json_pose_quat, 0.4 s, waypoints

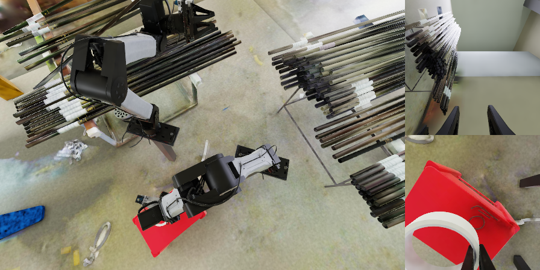R -271 106 -129, -4 30 -95, 100 3 -4, 8. L 334 88 283, 44 -90 1, 1 1 100, 36. Camera -202 -49 712, 32 10 -94, 30 -96 0
{"right": {"position": [-0.271, 0.106, -0.129], "rotation": [0.122, -0.692, -0.706, -0.095], "gripper": 0.008}, "left": {"position": [0.334, 0.088, 0.283], "rotation": [0.693, 0.685, 0.161, 0.155], "gripper": 0.036}}

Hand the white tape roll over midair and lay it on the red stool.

{"right": {"position": [-0.280, 0.095, -0.186], "rotation": [0.065, -0.654, -0.749, -0.083], "gripper": 0.000}, "left": {"position": [0.334, 0.088, 0.284], "rotation": [0.693, 0.686, 0.161, 0.154], "gripper": 0.037}}
